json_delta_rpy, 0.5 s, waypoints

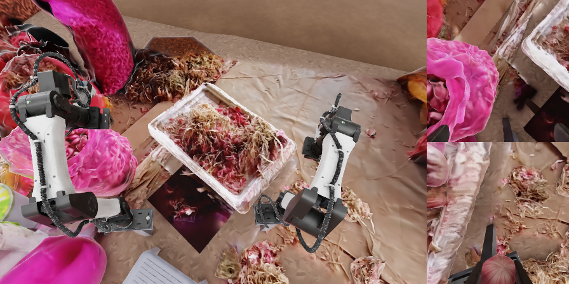R 164 -409 527, 15 -9 -98, -39 -92 2, 26. L 269 347 650, 46 -2 -89, -3 -100 1, 94. Camera -174 -36 1244, 50 -1 -86, -4 -100 -1

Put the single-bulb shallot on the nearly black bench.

{"right": {"position": {"x": 37.2, "y": 119.7, "z": 0.5}, "rotation": {"roll": -0.5, "pitch": -0.4, "yaw": 36.2}, "grip": 0.23}, "left": {"position": {"x": 0.0, "y": -0.1, "z": 0.1}}}
